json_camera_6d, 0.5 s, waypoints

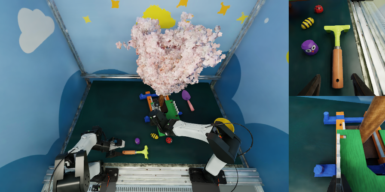R 72 130 891, -17 -22 96, 98 -13 14, 6. L -129 324 780, 83 36 43, 0 77 -64, 48. Camera 870, 1 -64 -77
{"right": {"position": [0.072, 0.130, 0.891], "rotation": [-0.099, -0.967, -0.235, 0.981, -0.134, 0.139], "gripper": 0.006}, "left": {"position": [-0.129, 0.324, 0.780], "rotation": [0.560, -0.533, -0.634, 0.002, 0.766, -0.643], "gripper": 0.048}}

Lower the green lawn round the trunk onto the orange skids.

{"right": {"position": [0.059, 0.098, 0.939], "rotation": [-0.127, -0.970, -0.208, 0.978, -0.158, 0.140], "gripper": 0.000}, "left": {"position": [-0.129, 0.324, 0.780], "rotation": [0.559, -0.534, -0.634, 0.002, 0.766, -0.643], "gripper": 0.048}}
